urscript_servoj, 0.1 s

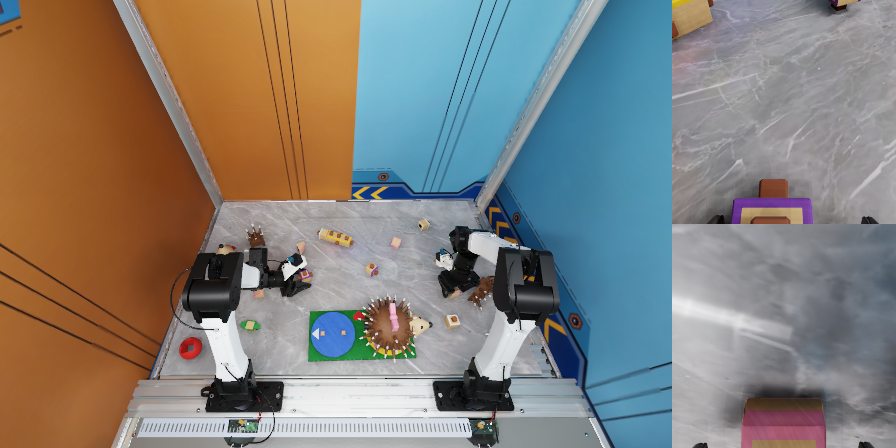R joints -5 111 72 -60 4 -22, 301 -338 23, -17 -6 -98, 30 -95 0, 65. L joints 1 114 45 9 56 54, 358 169 18, 29 -82 -49, -94 -35 2, 63. Camera -124 56 884, 65 0 -76, 0 -100 -1
servoj([-0.0816, 1.9452, 1.2526, -1.0385, 0.0662, -0.3769]) # right
rq_move(81) # right
servoj([0.0150, 1.9852, 0.7877, 0.1498, 0.9714, 0.9360]) # left
rq_move(89) # left

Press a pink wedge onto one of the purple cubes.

servoj([-0.0847, 1.9445, 1.2447, -1.0239, 0.0669, -0.3806]) # right
rq_move(83) # right
servoj([0.0125, 1.9860, 0.7897, 0.1582, 0.9475, 0.9329]) # left
rq_move(92) # left
